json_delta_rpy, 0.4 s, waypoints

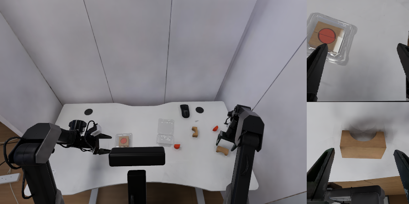R 348 -445 45, -28 13 -95, -42 -91 0, 76. L 323 190 133, 16 -85 -50, -92 -31 23, 88. Camera -46 -36 891, 66 0 -75, 0 -100 0

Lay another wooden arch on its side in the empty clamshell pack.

{"right": {"position": {"x": -10.6, "y": 5.9, "z": -24.7}, "rotation": {"roll": 0.1, "pitch": 0.2, "yaw": 0.0}}, "left": {"position": {"x": 0.0, "y": 0.0, "z": -0.1}, "rotation": {"roll": 0.1, "pitch": 0.0, "yaw": 0.0}, "grip": 0.96}}
